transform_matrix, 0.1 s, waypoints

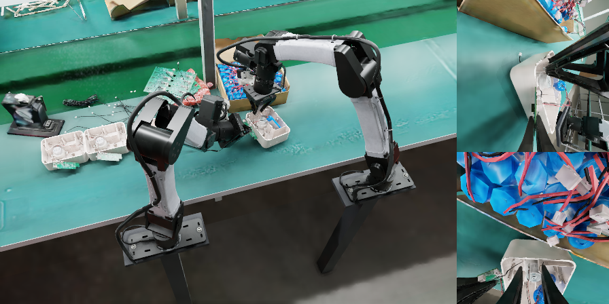R 319 -48 66, -4 10 -99, 32 -94 -11, 21. L 258 7 55, 25 -81 -53, -14 -57 81, 2. Camera -443 269 1004, 55 -16 -82, -27 -96 0
right matrix: 0.946 0.321 -0.041 0.319 0.324 -0.940 0.103 -0.048 -0.005 -0.111 -0.994 0.066; gripper: 0.021
left matrix: 0.958 -0.141 0.249 0.258 0.126 -0.574 -0.809 0.007 0.257 0.807 -0.532 0.055; gripper: 0.002

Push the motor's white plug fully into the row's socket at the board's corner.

right matrix: 0.944 0.326 -0.047 0.320 0.329 -0.939 0.104 -0.048 -0.010 -0.114 -0.993 0.066; gripper: 0.015
left matrix: 0.956 -0.138 0.257 0.258 0.133 -0.579 -0.805 0.007 0.260 0.804 -0.535 0.055; gripper: 0.000
